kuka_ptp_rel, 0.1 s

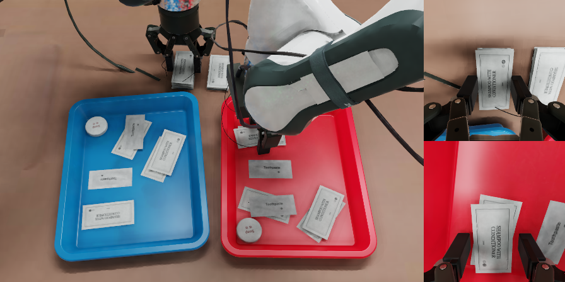R joints 52 30 -6 -116 6 146 122, 420 -94 16, 0 0 -100, -98 -17 0, 58. L joints -23 57 -22 -70 21 122 -44, 594 61 26, 0 1 -100, -7 -100 -1, 46. Camera -3 -5 702, 51 1 -86, 0 -100 -1

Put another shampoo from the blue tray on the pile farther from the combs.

R: PTP_REL {A1 -0.01, A2 0.01, A3 0.01, A4 0.00, A5 -0.01, A6 0.05, A7 -0.06}
R: GRIP(55.7)
L: GRIP(37.5)
